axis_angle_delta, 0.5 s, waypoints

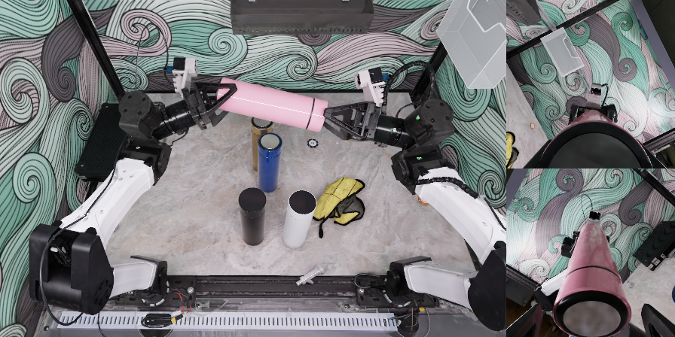R 260 -94 388, 19 97 12, 59 -2 -81, 88. L 300 99 409, 35 -92 17, -46 -1 89, 65. Camera -176 46 858, 55 1 -83, 1 -100 -1

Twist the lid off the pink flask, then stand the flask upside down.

right position: 0.3 1.4 0.3; rotation: 0.03 -0.15 -0.99 1.8; gripper: 8.9
left rotation: 0.53 -0.20 0.82 0.9; gripper: 4.7
